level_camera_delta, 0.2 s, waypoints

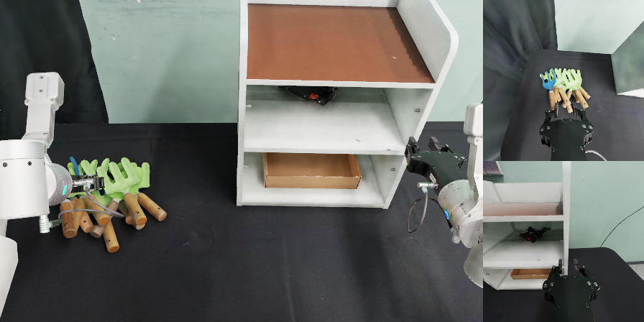R 328 505 529, -1 21 98, 100 -1 1, 29. L -256 542 458, -11 76 64, 99 0 17, 38. Camera 719, 2 72 69, 100 -3 0

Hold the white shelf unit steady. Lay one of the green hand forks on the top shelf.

R496497501499502500499 L496501497498499500499
